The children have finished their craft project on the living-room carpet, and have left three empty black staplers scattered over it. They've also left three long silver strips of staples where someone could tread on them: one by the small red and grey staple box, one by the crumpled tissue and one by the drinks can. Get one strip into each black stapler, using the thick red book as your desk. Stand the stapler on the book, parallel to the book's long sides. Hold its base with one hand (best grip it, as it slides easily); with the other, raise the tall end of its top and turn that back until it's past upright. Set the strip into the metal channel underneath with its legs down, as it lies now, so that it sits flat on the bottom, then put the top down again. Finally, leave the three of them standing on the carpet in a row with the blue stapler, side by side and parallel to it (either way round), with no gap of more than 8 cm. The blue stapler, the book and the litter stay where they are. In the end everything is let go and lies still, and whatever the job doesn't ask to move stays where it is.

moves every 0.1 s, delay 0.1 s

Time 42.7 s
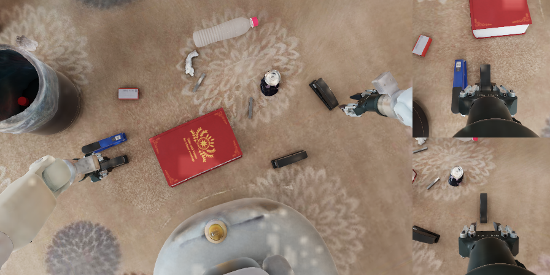C586 R615755296484597520579500561051e644620216 L419775246524597509534500406030e403621197

L504501498500497499490
L502501498
hold
hold
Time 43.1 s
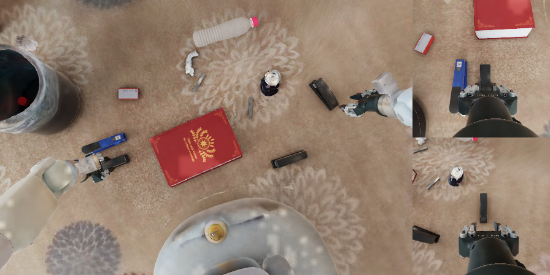C586 R615755296484597520579500561051e644621216 L420775246524597510538500407030e403621196

hold
R496504504 L500501499499500500516
R493508509 L500501499499500500516
R484516515500499501500 L499493500500500500514
R481522519 L499486499500500500505
R484526517 L497471499
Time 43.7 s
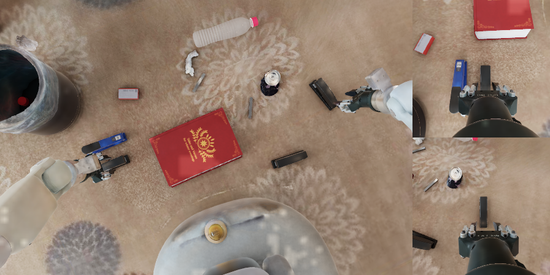C586 R612760300484597520579500561051e640626218 L420773246524597510538500407044e401619196

R490528513 L498461497
R495529508 L499460498
R495529506 L502464497
R498522504 L502475496e489484485
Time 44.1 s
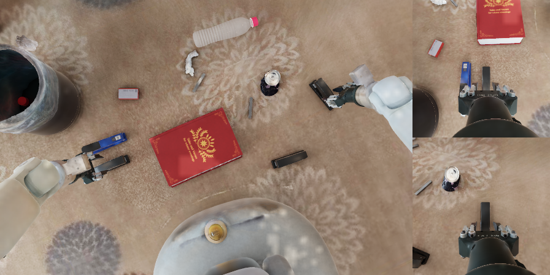C586 R607771305484596521579500561051e631636223 L418759246524597510538500407044e395608192

R499516503 L501484497e492492487
R500507502500499499460 L502493498
R499502500500499500460 L502497500
R499500500500499500461
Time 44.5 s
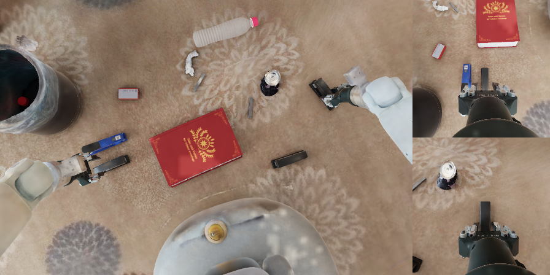C586 R607776306484597520579500561035e625640226 L419753245524597510538500407044e392604188

R499500500500500500471
R499500500500500500471
R499500500500499500471
hold
hold
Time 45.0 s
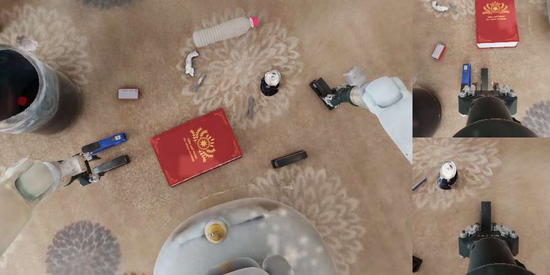C586 R607776306484597520579500562030e626640225 L419753245524597509537500407044e392604188

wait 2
R499492500 L507499500501500498500
R499485500 L515498500502500496500
R499467502 L534495499504499491500
R498453501 L548493498505499488500
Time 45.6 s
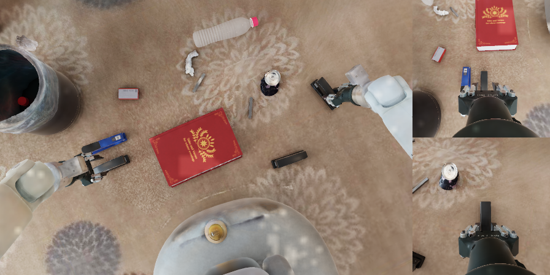C586 R607772306485597520579500562030e629637224 L423752245528595512538500407044e392604187

R486450498501498501490 L562491496506500484500
R472456491501496501490 L571489496507500482500
R450474479500492501490 L568490495506500482500e499521484
R438487473500489501490 L564491495506500483500e501523485
